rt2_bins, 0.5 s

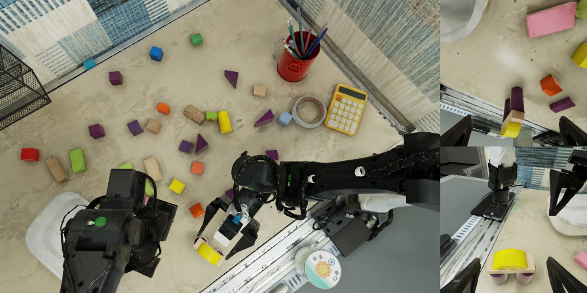R 124 31 124, -26 93 -28, 96 27 1, 74. L 200 117 120, -18 -12 -98, 61 -79 -1, 91. Camera 151 1 762, 22 -15 -96, -57 -82 0

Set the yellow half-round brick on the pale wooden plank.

0 131 119 163 128 129 130 0 128 128 128 128 128 128 0
